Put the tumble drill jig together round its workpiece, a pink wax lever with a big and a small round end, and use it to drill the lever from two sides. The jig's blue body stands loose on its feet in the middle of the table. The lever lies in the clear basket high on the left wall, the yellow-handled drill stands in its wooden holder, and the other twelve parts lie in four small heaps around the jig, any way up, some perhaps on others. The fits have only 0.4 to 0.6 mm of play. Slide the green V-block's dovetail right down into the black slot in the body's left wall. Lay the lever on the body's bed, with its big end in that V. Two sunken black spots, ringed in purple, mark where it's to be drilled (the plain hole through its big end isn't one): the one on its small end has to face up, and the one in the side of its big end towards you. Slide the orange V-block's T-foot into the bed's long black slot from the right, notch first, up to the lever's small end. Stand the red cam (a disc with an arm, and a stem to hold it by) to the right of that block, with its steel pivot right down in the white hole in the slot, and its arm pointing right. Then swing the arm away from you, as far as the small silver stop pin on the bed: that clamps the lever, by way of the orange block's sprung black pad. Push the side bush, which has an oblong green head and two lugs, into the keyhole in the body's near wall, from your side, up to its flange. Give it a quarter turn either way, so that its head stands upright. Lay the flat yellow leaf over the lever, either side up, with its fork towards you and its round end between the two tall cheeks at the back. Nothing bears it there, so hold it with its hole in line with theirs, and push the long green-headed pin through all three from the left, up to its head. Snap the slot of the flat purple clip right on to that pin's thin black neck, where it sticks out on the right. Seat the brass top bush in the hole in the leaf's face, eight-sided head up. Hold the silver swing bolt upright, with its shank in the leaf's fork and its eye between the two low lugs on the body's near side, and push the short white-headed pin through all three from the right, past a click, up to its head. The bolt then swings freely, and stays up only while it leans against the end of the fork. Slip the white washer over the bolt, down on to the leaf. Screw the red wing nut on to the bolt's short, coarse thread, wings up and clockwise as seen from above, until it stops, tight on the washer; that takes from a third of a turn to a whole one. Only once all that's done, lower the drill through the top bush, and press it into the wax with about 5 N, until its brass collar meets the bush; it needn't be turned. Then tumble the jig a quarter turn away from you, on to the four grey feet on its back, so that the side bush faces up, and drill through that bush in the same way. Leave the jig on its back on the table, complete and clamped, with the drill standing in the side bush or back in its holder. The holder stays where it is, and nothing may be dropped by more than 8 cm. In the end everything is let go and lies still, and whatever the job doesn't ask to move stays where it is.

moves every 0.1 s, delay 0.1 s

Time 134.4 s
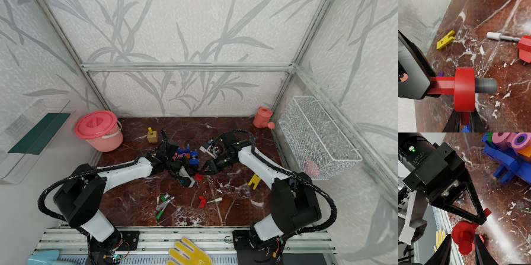C551 R500667324418556491542571557029 L499678326585553495453570446010

R502502498
R502501498
hold
hold
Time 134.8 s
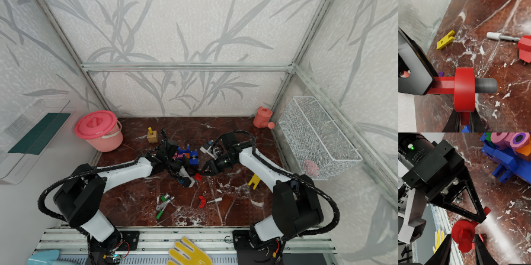C551 R501667323418557492543570557029 L499678326585553495453570446010

hold
hold
R500501500500500501478
R500500500500500501478
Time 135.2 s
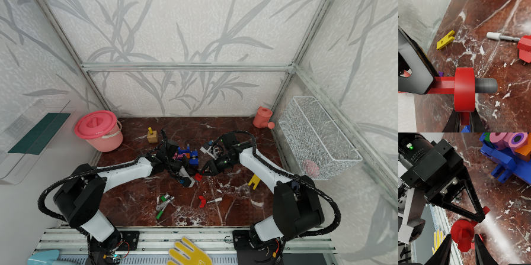C551 R501668323419558493544569558023 L499678326585553495453570446010

R500500500500500501490
R499499499499499501494
R499499499499499501494
R499499499499499501494
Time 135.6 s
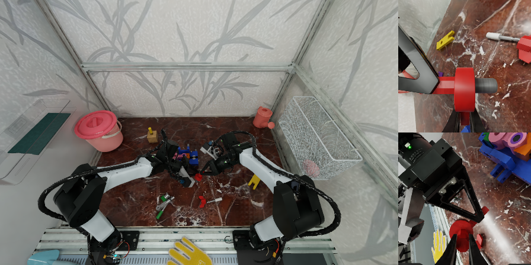C551 R501668323419558493544569558014 L499678326585553495453570446010

hold
R500499499
hold
hold
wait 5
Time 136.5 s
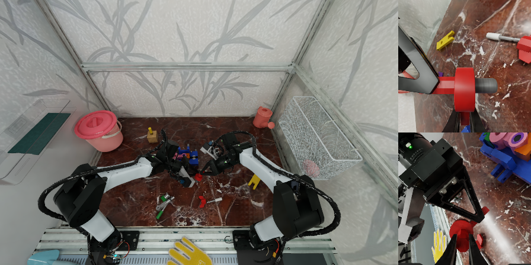C551 R501668323418557493543569558014 L499678326585553495453570446010

hold
hold
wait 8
L500500501500500500514
L500500501500500500512
